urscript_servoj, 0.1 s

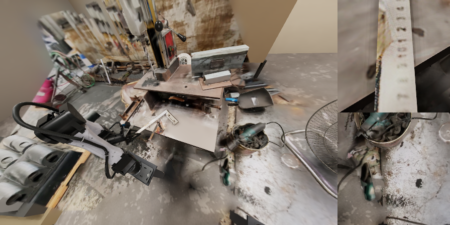R joints -13 78 99 -85 -5 -12, 277 -357 300, 46 -1 -89, 1 -100 1, 92. L joints 74 108 37 -43 55 118, 178 436 -3, 72 -44 -53, -52 -86 1, 25. Camera 53 3 549, 49 41 -77, 42 -88 -21
servoj([-0.2268, 1.3645, 1.7333, -1.4785, -0.0861, -0.2109]) # right
rq_move(0) # right
servoj([1.2937, 1.8814, 0.6448, -0.7573, 0.9593, 2.0548]) # left
rq_move(185) # left

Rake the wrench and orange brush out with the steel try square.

servoj([1.2879, 1.8482, 0.6380, -0.7656, 0.9619, 2.0194]) # left
rq_move(255) # left
